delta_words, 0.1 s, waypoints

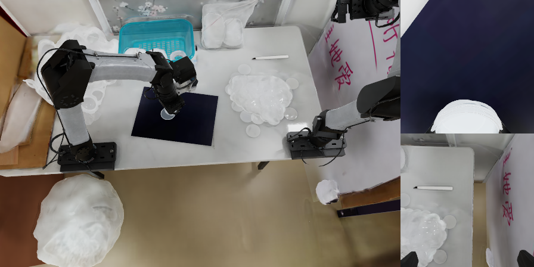R 423 553 579, -5 88 47, 100 0 9, 95. L -116 832 437, 2 100 2, 58 0 -81, 50. Camera 872, -1 93 37, 100 1 0

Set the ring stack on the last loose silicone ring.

R right 0 L left 10 down 2 near 6 ccw 6 tipright 1 close 7
